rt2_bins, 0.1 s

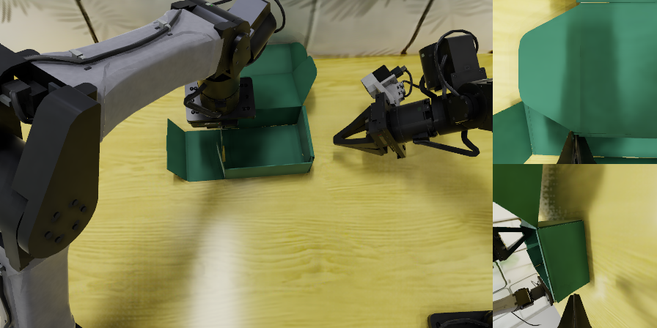R 309 -114 61, 11 81 -58, -12 -57 -81, 0. L 354 83 56, 15 2 -99, 5 -100 -1, 2. Camera 5 65 635, 42 -3 -91, -5 -100 1

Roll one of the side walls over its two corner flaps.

0 144 128 126 127 130 129 255 128 128 128 128 128 128 255
